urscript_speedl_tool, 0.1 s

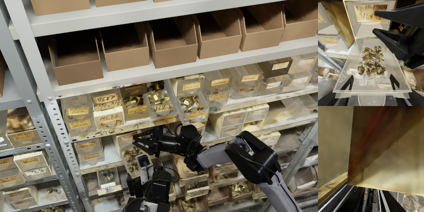R -78 876 639, -99 -12 8, -12 99 1, 27. L -62 950 555, -37 37 85, 92 0 40, 83. Camera 979, 0 74 67, 100 0 0

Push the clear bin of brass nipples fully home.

speedl(in_tool([-0.069, 0.008, -0.007, -0.06, -0.42, 0.02]), a=5) # right
rq_move(178) # right
speedl(in_tool([-0.013, 0.026, -0.025, -0.10, 0.01, 0.01]), a=5) # left
rq_move(0) # left
